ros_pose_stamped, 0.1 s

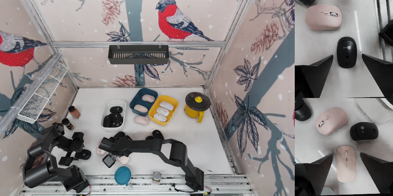R 163 123 41, 30 26 -92, 74 -67 6, 71. L 156 351 43, -3 -27 -96, -99 14 0, 74. Camera -135 -55 878, 65 0 -76, -1 -100 0
right_pose: {position: {x: 0.1633, y: 0.1230, z: 0.0406}, orientation: {x: -0.892, y: -0.404, z: -0.197, w: 0.057}}
right_gripper: {position: 0.0707}
left_pose: {position: {x: 0.1563, y: 0.3512, z: 0.0426}, orientation: {x: 0.649, y: -0.748, z: 0.093, w: 0.104}}
left_gripper: {position: 0.0745}

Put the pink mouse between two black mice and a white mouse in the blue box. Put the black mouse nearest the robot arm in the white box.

right_pose: {position: {x: 0.1626, y: 0.1228, z: 0.0256}, orientation: {x: -0.889, y: -0.408, z: -0.197, w: 0.058}}
right_gripper: {position: 0.0714}
left_pose: {position: {x: 0.1564, y: 0.3514, z: 0.0308}, orientation: {x: 0.647, y: -0.750, z: 0.094, w: 0.105}}
left_gripper: {position: 0.0744}
